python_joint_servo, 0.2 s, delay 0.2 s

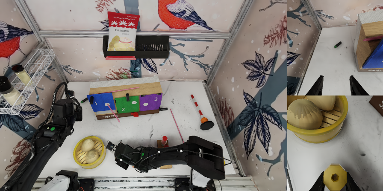R joints 75 96 48 -1 12 5, 141 86 69, 37 56 -74, 89 -45 10, 29. L joints -8 56 47 -25 -20 1, 323 315 243, 82 24 -53, 15 -97 -21, 41. Camera -116 -31 883, 63 -2 -77, -1 -100 2
right.servo_j([1.315, 1.669, 0.838, -0.019, 0.218, 0.085])
right.gripper.move(0.029)
left.servo_j([-0.148, 0.971, 0.829, -0.437, -0.346, 0.018])
left.gripper.move(0.041)

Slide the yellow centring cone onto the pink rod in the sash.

right.servo_j([1.223, 1.540, 0.681, 0.289, 0.195, -0.291])
right.gripper.move(0.000)
left.gripper.move(0.042)
